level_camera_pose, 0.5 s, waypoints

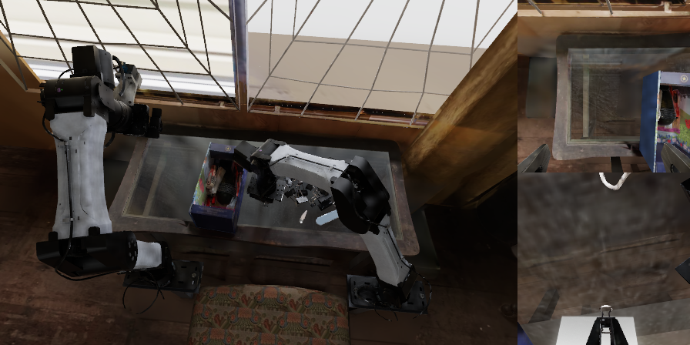R 37 845 384, 2 100 -3, 96 -3 -28, 10. L -274 557 444, 3 88 48, 100 2 -9, 95. Camera 867, 1 87 50, 100 -2 0
R509711346502600497596497472010 L432639361503588548600502491095

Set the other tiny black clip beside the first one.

R508711346501600498596499473028
